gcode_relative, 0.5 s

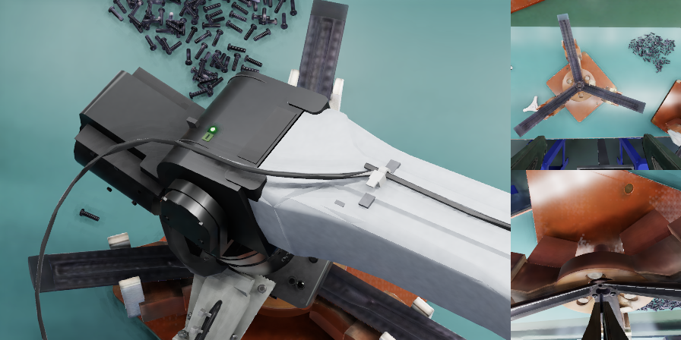R 216 2 107, 30 -12 -95, 33 94 -2, 5. L 272 351 316, 48 -2 -88, 0 -100 2, 92. Camera -95 -25 836, 45 6 -89, 16 -99 1

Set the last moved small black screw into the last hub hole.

T1 G91 G1 X-1.8 Y-0.7 Z-2.8 A0.0 B0.0 C0.0 S0.0
